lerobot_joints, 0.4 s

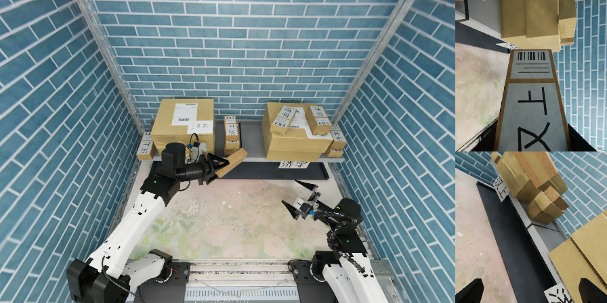R joints -1 28 18 4 -49 -49, 227 -183 248, 67 74 -7, 56 -45 69, 91. L joints -20 66 63 -19 46 -66, 278 74 338, 35 -90 -27, -2 -29 96, 56. Camera -103 70 881, 64 -2 -77, -1 -100 2
{"right_j1.pos": -1.4, "right_j2.pos": 27.6, "right_j3.pos": 18.4, "right_j4.pos": 4.0, "right_j5.pos": -49.0, "right_j6.pos": -48.9, "right_grip.pos": 97, "left_j1.pos": -19.9, "left_j2.pos": 66.2, "left_j3.pos": 62.8, "left_j4.pos": -19.1, "left_j5.pos": 45.8, "left_j6.pos": -65.8, "left_grip.pos": 59}

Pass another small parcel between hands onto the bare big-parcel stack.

{"right_j1.pos": -18.0, "right_j2.pos": 8.6, "right_j3.pos": 20.6, "right_j4.pos": -37.5, "right_j5.pos": -38.0, "right_j6.pos": -36.9, "right_grip.pos": 98, "left_j1.pos": -12.5, "left_j2.pos": 74.9, "left_j3.pos": 94.0, "left_j4.pos": -46.7, "left_j5.pos": 33.4, "left_j6.pos": -37.3, "left_grip.pos": 16}
